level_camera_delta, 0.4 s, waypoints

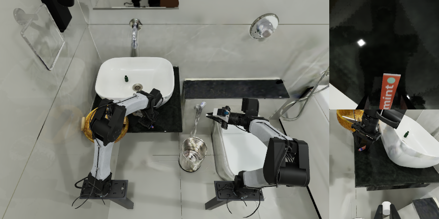R 210 745 462, -87 34 37, 23 -38 89, 10. L -91 892 493, 1 100 -1, 55 0 83, 39. Camera 905, -1 83 56, 100 1 0

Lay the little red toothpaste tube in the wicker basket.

R500500500500500500492 L500505500500500501473
